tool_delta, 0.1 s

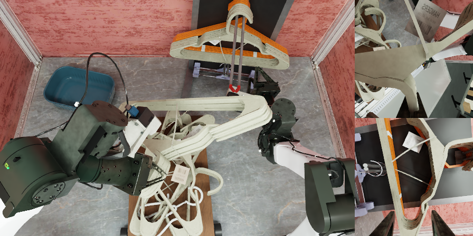R 244 702 498, -17 0 99, 15 -99 3, 51. L -33 526 141, 69 72 8, 68 -61 -41, 7. Camera 913, 1 89 45, 100 -1 0

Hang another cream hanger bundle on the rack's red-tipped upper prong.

R506485465522511523499 L523540480480505487493
